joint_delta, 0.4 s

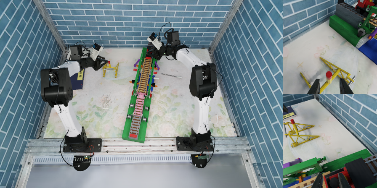R joints 14 125 104 -19 -39 -27, 539 -63 178, 42 75 -50, 86 -50 -3, 24. L joints 5 114 75 -3 47 30, 501 221 139, 56 -69 -45, -76 -65 6, 31. Camera -171 13 890, 49 -3 -87, -1 -100 2

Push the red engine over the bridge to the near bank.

R509472481471511483499 L500500500500500500501
